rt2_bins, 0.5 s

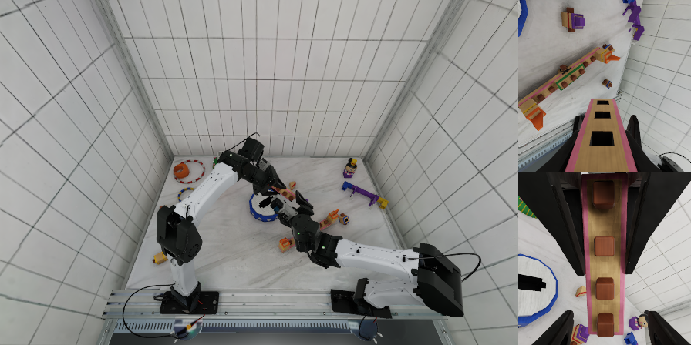R 293 -58 249, 98 12 -13, 18 -66 73, 62. L 319 -17 273, -1 -77 -64, 17 -63 75, 31. Camera -129 61 893, 65 0 -76, 0 -100 0

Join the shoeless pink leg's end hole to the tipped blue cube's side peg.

0 118 110 135 117 141 125 132 128 128 127 128 128 128 255
